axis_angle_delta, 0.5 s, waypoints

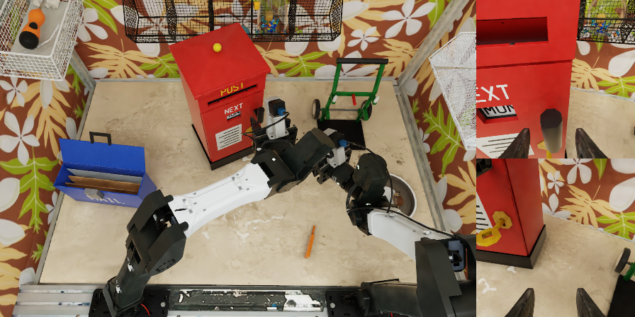R 383 -177 151, 80 56 -22, 58 -82 0, 40. L 413 -36 246, 92 35 -20, 34 -94 -5, 45. Camera -5 10 855, 45 2 -89, 1 -100 -2

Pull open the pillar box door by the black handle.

right position: 0.0 0.0 0.0; rotation: 0.28 0.74 -0.61 0.1; gripper: 4.0
left position: 0.3 0.2 1.2; rotation: -0.94 -0.23 -0.27 3.1; gripper: 4.5
